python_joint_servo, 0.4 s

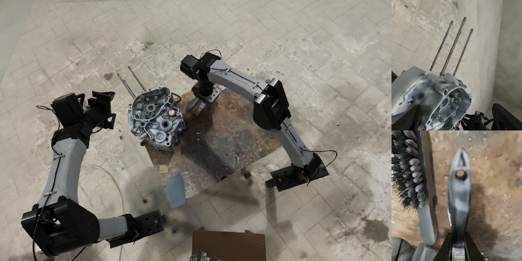R joints 32 141 130 -78 0 87, 407 -84 61, 2 1 -100, -82 -57 -2, 16. L joints 0 92 70 -22 24 -65, 443 271 189, 66 -40 -64, 51 -39 77, 89. Camera 1 31 865, 34 -4 -94, -30 -95 -7
right.servo_j([0.564, 2.454, 2.272, -1.367, 0.002, 1.525])
right.gripper.move(0.016)
left.servo_j([-0.002, 1.605, 1.217, -0.379, 0.416, -1.139])
left.gripper.move(0.089)

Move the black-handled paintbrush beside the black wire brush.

right.servo_j([0.557, 2.518, 2.226, -1.301, -0.001, 1.547])
right.gripper.move(0.001)
left.servo_j([0.058, 1.715, 1.241, -0.171, 0.525, -1.232])
left.gripper.move(0.090)
